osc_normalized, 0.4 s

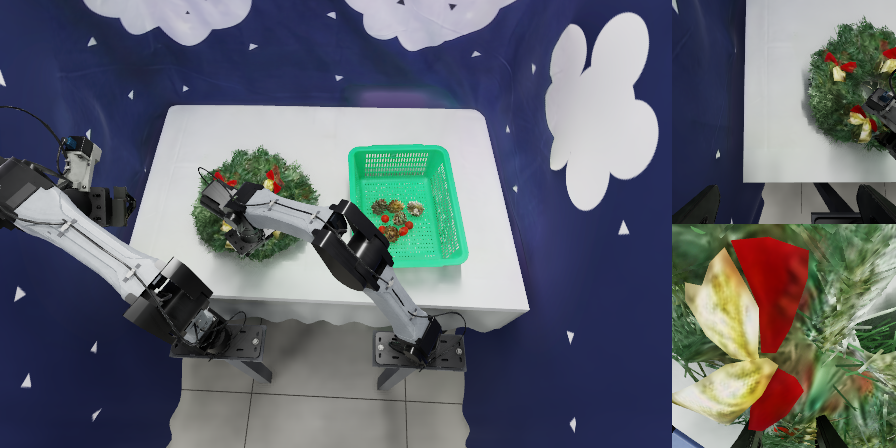R 231 175 54, 12 13 -98, 71 -70 0, 32. L 186 397 307, 55 -1 -83, -1 -100 1, 92. Camera -171 -43 953, 46 2 -89, 4 -100 1

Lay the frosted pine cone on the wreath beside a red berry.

[0.027, 0.047, 0.263, 0.069, -0.034, 0.000, 0.31, 0.000, 0.000, 0.000, 0.000, 0.000, 0.000, -1.00]
